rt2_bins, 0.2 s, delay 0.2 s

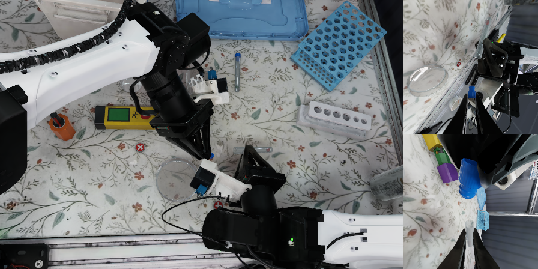R 179 -160 95, 93 0 -36, 35 -25 90, 12. L 170 -69 133, -61 -49 -62, -29 -58 76, 12. Camera -1 3 694, 34 -12 -93, -4 -99 11

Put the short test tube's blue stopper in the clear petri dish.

0 128 128 128 128 128 128 255 128 128 128 128 128 128 255
